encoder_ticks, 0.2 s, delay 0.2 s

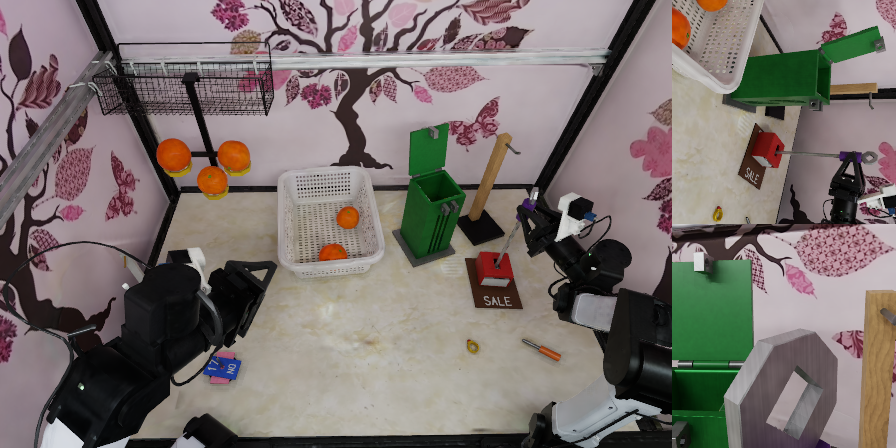R joints -22 92 35 70 -47 10, 416 -335 264, 89 44 16, 44 -90 -1, 24. L joints -32 39 68 -54 0 -78, 180 187 368, 77 -49 -41, 23 -40 89, 59. Camera -139 77 873, 65 -1 -76, -2 -100 -1
1799,3097,2451,2846,1517,2167,24,1688,2490,2827,1434,2052,1164,59

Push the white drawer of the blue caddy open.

1921,3010,2387,2782,1899,2075,0,1688,2490,2827,1434,2052,1164,60
